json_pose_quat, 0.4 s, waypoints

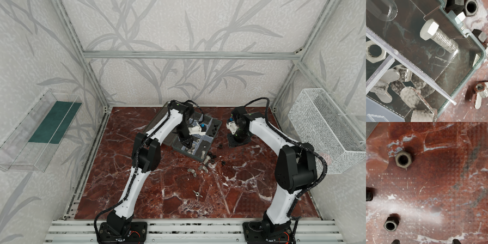R 374 -211 103, 15 4 -99, 27 -96 0, 41. L 381 21 82, -20 -29 -93, -92 -27 29, 19. Camera -117 51 886, 63 0 -77, 0 -100 0
{"right": {"position": [0.374, -0.211, 0.103], "rotation": [0.011, -0.988, -0.136, -0.076], "gripper": 0.041}, "left": {"position": [0.381, 0.021, 0.082], "rotation": [0.181, 0.798, -0.575, 0.003], "gripper": 0.019}}

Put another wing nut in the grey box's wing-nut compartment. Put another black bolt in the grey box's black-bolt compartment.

{"right": {"position": [0.374, -0.211, 0.102]}, "left": {"position": [0.381, 0.014, 0.071], "rotation": [0.176, 0.798, -0.575, 0.037], "gripper": 0.000}}
